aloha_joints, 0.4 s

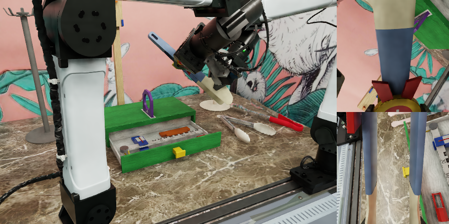R joints 20 88 75 -70 -47 -53, 229 -89 215, -18 72 -67, 93 -9 -35, 39. L joints -74 94 92 -62 -60 77, 240 1 295, 88 3 -47, -33 73 -59, 43. Camera -320 291 410, 84 -37 -38, -40 -91 0
[-1.300, 1.643, 1.599, -1.078, -1.052, 1.348, 0.46, 0.342, 1.533, 1.306, -1.216, -0.828, -0.933, 0.42]

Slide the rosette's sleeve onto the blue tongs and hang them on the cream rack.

[-1.315, 1.674, 1.602, -1.075, -1.061, 1.318, 0.00, 0.342, 1.530, 1.303, -1.214, -0.828, -0.934, 0.00]
